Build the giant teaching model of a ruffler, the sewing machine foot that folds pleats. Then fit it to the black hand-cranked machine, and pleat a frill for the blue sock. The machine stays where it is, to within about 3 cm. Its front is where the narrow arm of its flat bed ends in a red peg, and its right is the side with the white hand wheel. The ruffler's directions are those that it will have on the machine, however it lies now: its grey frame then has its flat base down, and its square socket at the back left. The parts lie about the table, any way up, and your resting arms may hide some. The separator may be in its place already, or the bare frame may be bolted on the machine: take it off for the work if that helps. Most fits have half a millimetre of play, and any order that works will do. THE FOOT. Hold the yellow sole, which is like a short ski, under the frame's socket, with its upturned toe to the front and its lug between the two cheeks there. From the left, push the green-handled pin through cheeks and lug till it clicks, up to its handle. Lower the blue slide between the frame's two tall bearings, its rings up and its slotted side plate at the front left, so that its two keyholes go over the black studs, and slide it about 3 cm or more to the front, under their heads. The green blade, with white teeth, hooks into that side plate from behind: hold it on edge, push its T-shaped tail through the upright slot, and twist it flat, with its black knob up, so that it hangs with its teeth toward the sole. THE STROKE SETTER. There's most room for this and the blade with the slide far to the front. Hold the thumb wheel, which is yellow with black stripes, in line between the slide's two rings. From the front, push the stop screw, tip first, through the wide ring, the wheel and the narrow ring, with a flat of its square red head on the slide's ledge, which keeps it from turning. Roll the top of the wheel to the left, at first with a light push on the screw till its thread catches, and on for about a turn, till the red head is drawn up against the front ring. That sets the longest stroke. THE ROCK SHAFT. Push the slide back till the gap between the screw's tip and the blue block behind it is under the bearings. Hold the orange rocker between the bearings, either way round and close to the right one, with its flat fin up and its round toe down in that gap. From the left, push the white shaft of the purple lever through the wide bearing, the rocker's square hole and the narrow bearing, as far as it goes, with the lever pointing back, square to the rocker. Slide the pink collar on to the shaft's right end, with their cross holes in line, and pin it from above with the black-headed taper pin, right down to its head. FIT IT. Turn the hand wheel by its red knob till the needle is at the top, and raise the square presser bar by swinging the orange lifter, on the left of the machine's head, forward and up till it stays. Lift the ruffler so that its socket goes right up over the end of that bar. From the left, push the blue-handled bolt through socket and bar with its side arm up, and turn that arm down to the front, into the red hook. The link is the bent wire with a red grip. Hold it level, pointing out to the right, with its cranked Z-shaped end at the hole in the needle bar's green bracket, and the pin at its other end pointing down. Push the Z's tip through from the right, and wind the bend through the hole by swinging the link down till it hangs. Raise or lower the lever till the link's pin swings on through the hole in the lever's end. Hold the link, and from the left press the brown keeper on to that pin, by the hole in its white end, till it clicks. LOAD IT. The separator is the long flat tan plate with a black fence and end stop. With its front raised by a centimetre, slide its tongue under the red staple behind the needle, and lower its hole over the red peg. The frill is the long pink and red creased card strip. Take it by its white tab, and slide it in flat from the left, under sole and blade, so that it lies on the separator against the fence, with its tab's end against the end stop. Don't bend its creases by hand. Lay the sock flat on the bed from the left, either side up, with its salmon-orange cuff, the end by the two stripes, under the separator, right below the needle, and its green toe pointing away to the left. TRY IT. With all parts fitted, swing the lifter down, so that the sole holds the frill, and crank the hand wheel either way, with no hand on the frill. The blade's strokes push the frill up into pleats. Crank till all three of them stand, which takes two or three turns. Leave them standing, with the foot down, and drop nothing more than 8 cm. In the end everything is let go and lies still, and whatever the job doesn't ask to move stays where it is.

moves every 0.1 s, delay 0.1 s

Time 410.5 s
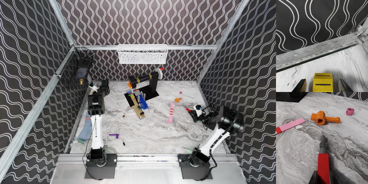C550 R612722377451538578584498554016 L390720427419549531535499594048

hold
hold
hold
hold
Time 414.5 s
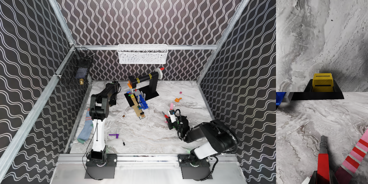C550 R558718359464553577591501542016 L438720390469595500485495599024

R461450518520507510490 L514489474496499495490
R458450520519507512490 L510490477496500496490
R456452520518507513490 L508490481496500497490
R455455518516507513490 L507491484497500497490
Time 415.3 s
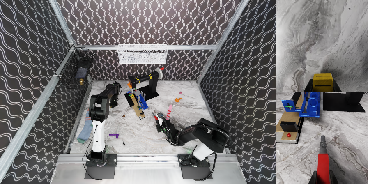C550 R536715354465548581590495543016 L442719386473596498483497598024

R472459519512499516490 L503494491
R475459524513500516490 L502499495
R477462527512500516490 L500502497
R477462528513500516490 L500503499
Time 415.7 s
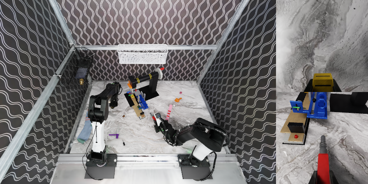C550 R533715354463548580589494545016 L443716383475597497483499599024

R476459528513500517490 L499503499
R477458528514500517490 L499503500
R478458527514500517490 L499502500
R479461527513500516490
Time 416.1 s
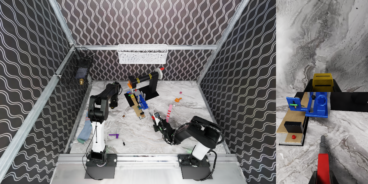C550 R532717355464549580590494544016 L443717383475597496483500599024

R480462526512500516490
R479459525513499516490
R479457523513499516490
R479457521513499516490
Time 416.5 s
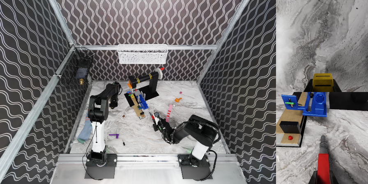C550 R532719357465549580590494543016 L443717383475597496483500599024

R480457521513499516490
R480457521513499516490
R480457521513499516490
R482459519513499515490
R486466513511499513490
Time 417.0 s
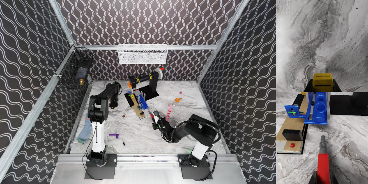C550 R530715360463545581590497543016 L443717383475597496483500599024

R491474509509499510490
R493480506507500508490
R495484505506500506490
R497488503504500504490
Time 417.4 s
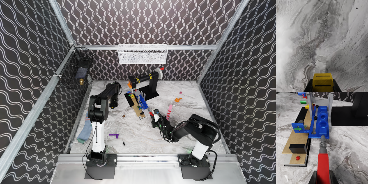C550 R527710362459538583590501544016 L443717383475597496483499599024

R498493502503500502490
R499497501
hold
hold
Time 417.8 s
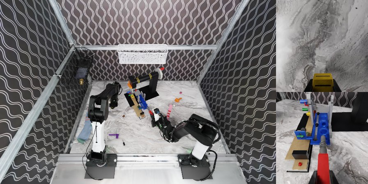C550 R526708363458534584590502544016 L443717383475597496483499599024

R501502500
R500502500
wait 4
R501501499
hold
R502502500 L499505500
R502501500 L499508501500499500490
R501501500 L498511500
L499510499
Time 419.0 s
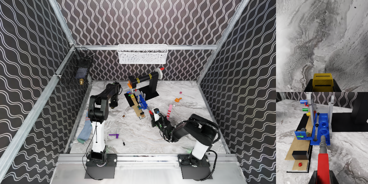C550 R526708363458534584590502544016 L443717384475597497483498599024

L499510497
L499511497499500499490
L499512497
L500511498
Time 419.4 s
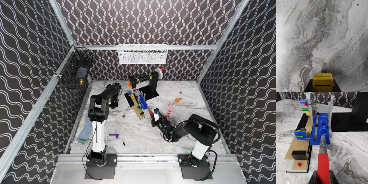C550 R527708363458534584590502544016 L443719384475597497483498599024

L500509498
L499506497
L499505497499499499514
L499504497499499499514
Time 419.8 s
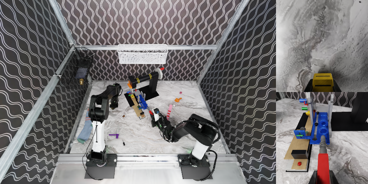C550 R527708363458534584590501544016 L443721384475597498483498599024

L499504496499499499513
L500503496
L500502497
hold
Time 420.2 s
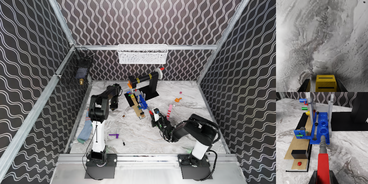C550 R527708363458534584590501544016 L443722383475597497483499599037

hold
hold
hold
hold
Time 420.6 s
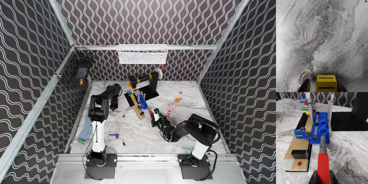C550 R527708363458534584590501544016 L443722383476597497483499599037

L501495496498500500500
L502490492496500500500
L504480492496500500500
L505470494497500500500
L508465501499505499517
L508464505501510498517
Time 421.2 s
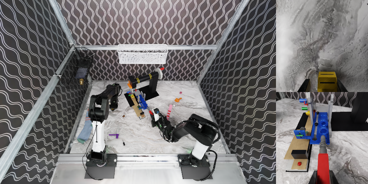C550 R527708363458534584590501544016 L443720382476597493483503598037

L507469506502517497510
L506472508502523496500
L505476507502527495500
L504480506502529495500
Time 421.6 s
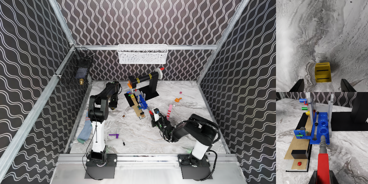C550 R527708363458534584590501544016 L444715383478597495496504600054

L504483505502530495500
L502486504502530496500
L500488505503530496500
L500488505504530496500
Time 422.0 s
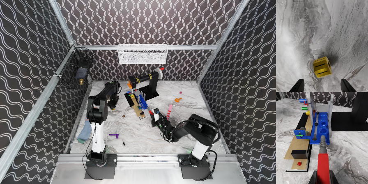C550 R527708363458534584590501544016 L445713383482598498519506598054

L501488506505530497500
L501486508505530497500
L502486509506530497500
L501487509506530497500
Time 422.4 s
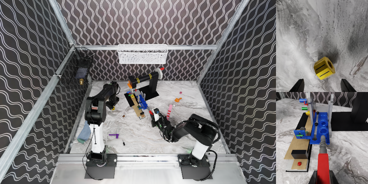C550 R527708363458534584590501544016 L445714382486599501548506588054

L501487507506530498500
L501486508507530498500
L501486509507530499500
L501486509508530499500
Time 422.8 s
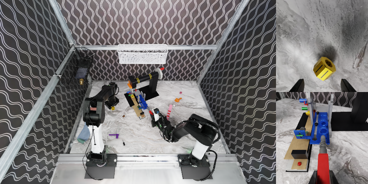C550 R527708363458534584590501544016 L444714382490599504569504572054

L501486510508530499500
L501486509508530499500
L501485510509530500500
L501485510510530500500
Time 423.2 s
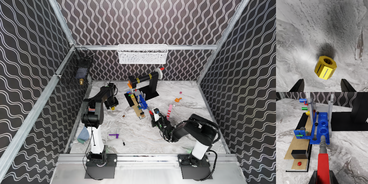C550 R527708363458534584590501544016 L444714381493600507586502551054

L501485510510530500500
L501485511511530500500
L500485510509522500500
L500486508508514501500
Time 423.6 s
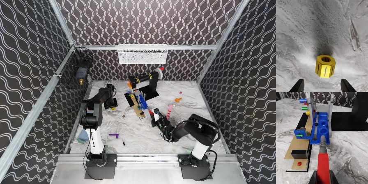C550 R527708363458534584590501544016 L443715380497599510596500527054

L501485509508508500500
L501486509507505500500
L501485510507503500500
L501485511508503500500
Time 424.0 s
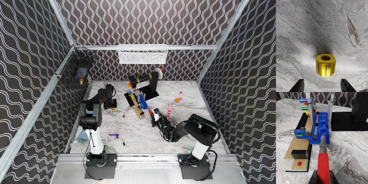C550 R527708363458534584590501544016 L443715379498599511598500519054

L501485511508502500500
L501485511508502500500
L501486509506501500500
L500491506504501500500
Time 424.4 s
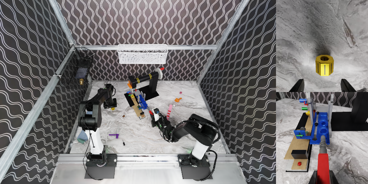C550 R527708363458534584590501544016 L443712381498599515598499518054

L500497504
L500499503
L500499502
hold
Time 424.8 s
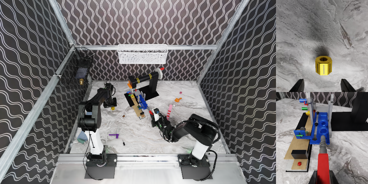C550 R527708363458534584590501544016 L443711381498599517599499517054

hold
L502503507502500500500
L503507512505500500500
L503514511504500500500
L503520506
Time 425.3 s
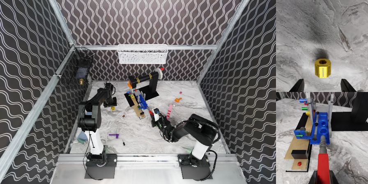C550 R527708363458534584590501544016 L443711384498598520599498517054

L503526499498500500500
L503524496496500500500
L502524496496500500500
L502524495496500500500
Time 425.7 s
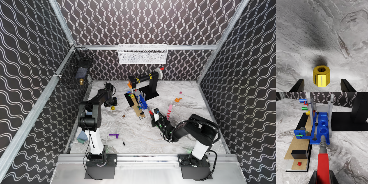C550 R527708363458534584590501544016 L443713385498597523599498517054

L502525494495500500500
L502525494495500500500
L501525493494500500500
L501524491494499500500
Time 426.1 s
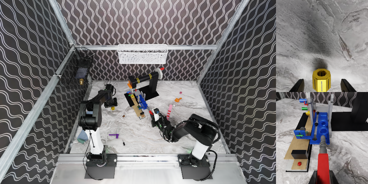C550 R527708363458534584590501544016 L443716386498597523599498517054

L501522491494500500500
L502520491494500500500
L502518492495500500500
L502517492495500500500
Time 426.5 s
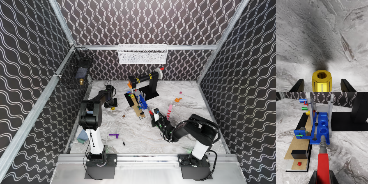C550 R527708363458534584590501544016 L443717385498598522599498517054

L501517492495500501500
L501517492495500501500
L501514493496500500500
L501509495
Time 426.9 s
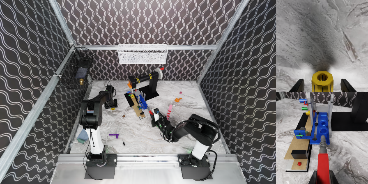C550 R527708363458534584590501544016 L443719385498598520599498517054

L501502499
hold
hold
hold
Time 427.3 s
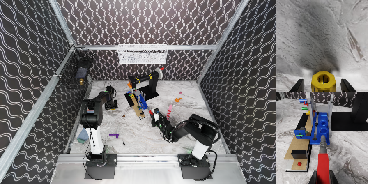C550 R527708363458534584590501544016 L443721383498598518599499517054

hold
L501499500500500500460
L501500500500500500460
L500499500500500500464
L500499500500500500472
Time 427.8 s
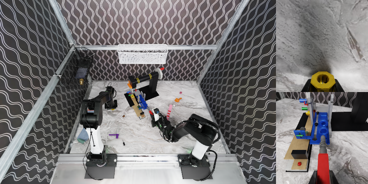C550 R527708363458534584590501544016 L443721383498598518599499517030

L500499500500500500472
L500499500500500500472
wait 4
L500493492497500501490
L500486484493500501490
L502470477495499500490
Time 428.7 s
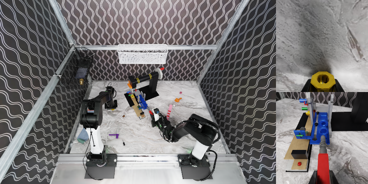C550 R527708363458534584590501544016 L443721383498598518599499517030

L503454474498498500490
L512444472502492499490
L522443470503488499490
L532458474502487499490
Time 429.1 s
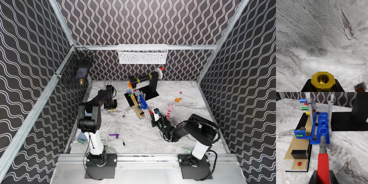C550 R527708363458534584590501544016 L446710376498599515598499519030

L535472480500488499490
L534480487500488500490
L533479495501488500490
L535478499502488500490
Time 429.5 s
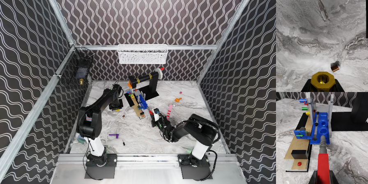C550 R527708363458534584590501544016 L460702370499599515597497526030

L536479500502489500490
L536484499501489501490
L535489498499489502490
L534489498499489502490
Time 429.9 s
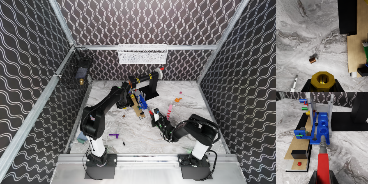C550 R527708363458534584590501544016 L474696371501598518595494531030

L533488499500489502490
L533487498500489502490
L533487498500490502490
L533489499499490502490
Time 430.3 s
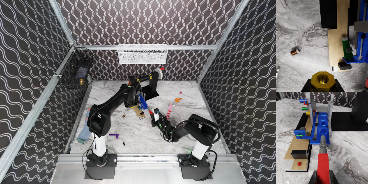C550 R527708363458534584590501544016 L489692371501598518593492537030

L533490499499490503490
L532491500499491503490
L530497506500493503490
L528502513501496502490
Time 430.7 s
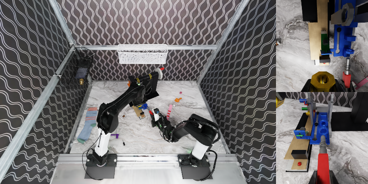C550 R527708363458534584590501544016 L504689372501598519591491541030

L526506519502497502490
L516506514502498502490
L510509519503498502490
L506510521505498502490
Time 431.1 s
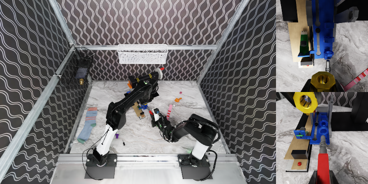C550 R527708363458534584590501544016 L513690377503598521590489542030

L507511528507498501490
L505511526506498501490
L502510524507498502490
L500508522508498502490
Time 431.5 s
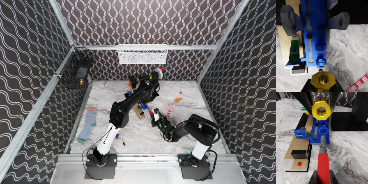C550 R527708363458534584590501544016 L517695382502597523590488542030

L497507519509498502490
L496507517508498502490
L494507510505498503490
L494501506504499503490
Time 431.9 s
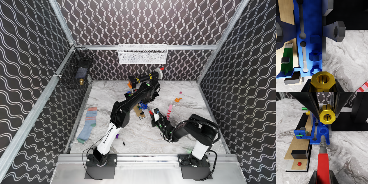C550 R527708363458534584590501544016 L518699385501596527590487542030

L493501503502499503490
L491503500501499504490
L491501500501499504490
L492500501501499503490
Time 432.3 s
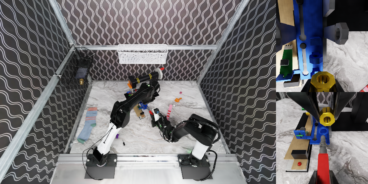C550 R527708363458534584590501544016 L517700385500596527590488542030

L492497502502499502490
L493497502502499502490
L493496503502499502490
L493494503503499502490
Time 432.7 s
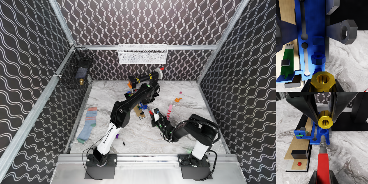C550 R527708363458534584590501544016 L517702385499597526590489542030

L493494503503499502490
L494494503502499502490
L495495503
L496495501
